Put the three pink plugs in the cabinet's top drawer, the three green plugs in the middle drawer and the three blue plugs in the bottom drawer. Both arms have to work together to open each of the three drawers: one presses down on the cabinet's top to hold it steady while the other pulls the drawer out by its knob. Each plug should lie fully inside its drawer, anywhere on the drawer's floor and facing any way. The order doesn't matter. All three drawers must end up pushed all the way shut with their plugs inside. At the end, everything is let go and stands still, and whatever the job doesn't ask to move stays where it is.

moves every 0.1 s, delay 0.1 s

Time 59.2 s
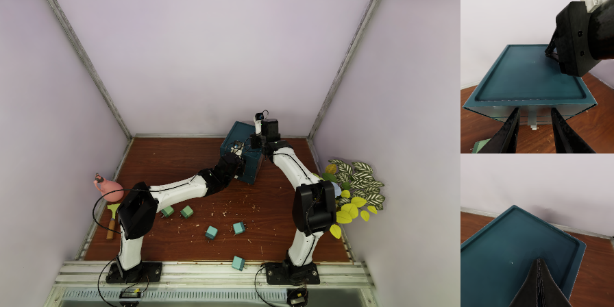C551 R530663414486557581598497520000 L509669389539541583591496459047

R502509491492500498500 L485508468504496493500
R501509492492500498500 L487522466504498493500
R501508494494500499500 L492536467504499493500
R500508496495500499500 L494544476502501497500
R500508496496500499500 L496545484500502500500
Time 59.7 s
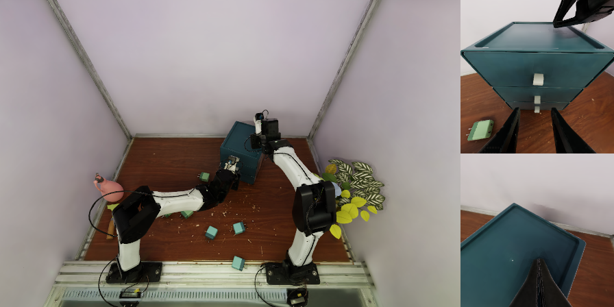C551 R530663413486559579598497520000 L503684380537541584592495462047

R500508496496500499500 L503529500
R500508496496500499500 L506518509499501502500
R500508496496500499500 L506507506
R500508496496500499500 L504497504
R500508496496500499500 L501498499
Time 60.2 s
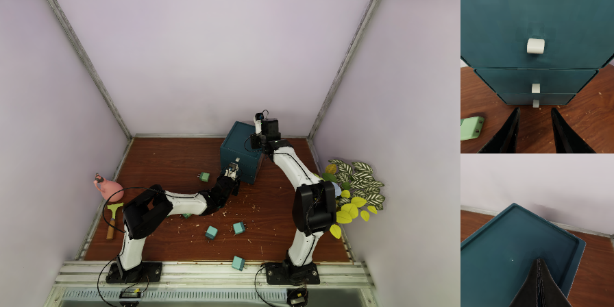C551 R530663413486559579598497520000 L504694380537541583592495461047

R501508497496500499500 L501502496
R501508497496500499500 L501501496
R500508497496500499500 L501502496
R500508497496500499500 L501502496
R500508497497500499500 L500501496
